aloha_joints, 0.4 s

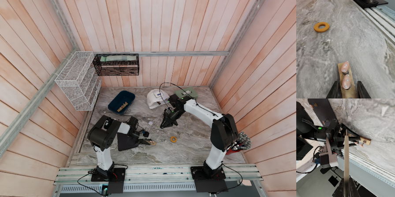R joints 28 104 84 -68 -48 35, 242 -32 156, -34 66 -67, -23 -75 -62, 7. L joints -25 107 40 -10 63 76, 192 51 20, -29 -85 -45, -95 32 1, 28. Camera -113 62 871, 64 -1 -77, -2 -100 0
[-0.436, 1.866, 0.701, -0.183, 1.091, 1.324, 0.31, 0.489, 1.823, 1.460, -1.181, -0.839, 0.604, 0.08]

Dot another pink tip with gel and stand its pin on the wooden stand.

[-0.339, 1.825, 0.774, -0.477, 1.106, 1.531, 0.32, 0.488, 1.855, 1.487, -1.190, -0.835, 0.602, 0.00]
